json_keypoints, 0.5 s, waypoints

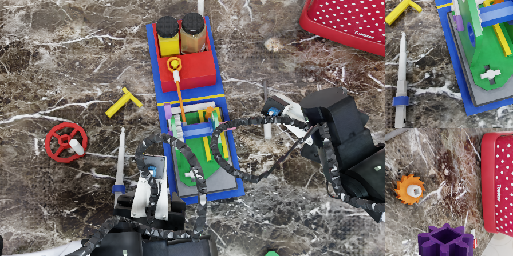R 291 -227 154, 70 -14 -70, 63 -36 69, 21. L 151 63 144, 69 -4 -72, -10 -99 -5, 56. Camera 1 -2 853, 36 1 -93, 0 -100 -1
{"right": {"points": [207.2, -210.6, 238.5, 278.3, -219.6, 140.0, 303.7, -234.3, 168.2]}, "left": {"points": [67.7, 67.2, 230.6, 146.9, 25.2, 142.4, 154.7, 100.2, 146.0]}}

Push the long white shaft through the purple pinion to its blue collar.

{"right": {"points": [207.3, -210.6, 238.2, 284.7, -223.5, 146.9, 297.2, -230.7, 160.7]}, "left": {"points": [18.9, 143.7, 116.4, 119.2, 105.4, 50.4, 118.9, 182.2, 50.0]}}
